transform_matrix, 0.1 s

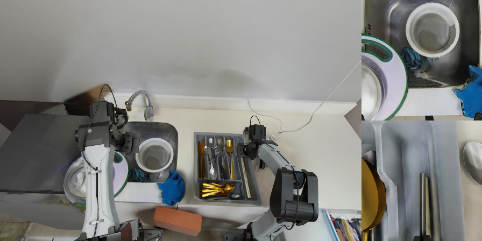R 391 -262 64, 41 -4 -91, -5 -100 2, 5. L 274 277 293, 43 -1 -90, 0 -100 1, 92. Camera -69 72 877, 63 0 -78, 3 -100 3
right matrix: 0.912 -0.053 0.407 0.391 -0.038 -0.998 -0.044 -0.262 0.409 0.025 -0.912 0.064; gripper: 0.005
left matrix: 0.903 -0.002 0.429 0.274 0.002 -1.000 -0.011 0.277 0.429 0.011 -0.903 0.293; gripper: 0.092

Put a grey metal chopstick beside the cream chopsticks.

right matrix: 0.901 -0.018 0.433 0.395 -0.016 -1.000 -0.010 -0.255 0.434 0.002 -0.901 0.065; gripper: 0.000
left matrix: 0.902 -0.003 0.431 0.274 0.002 -1.000 -0.010 0.277 0.431 0.010 -0.902 0.293
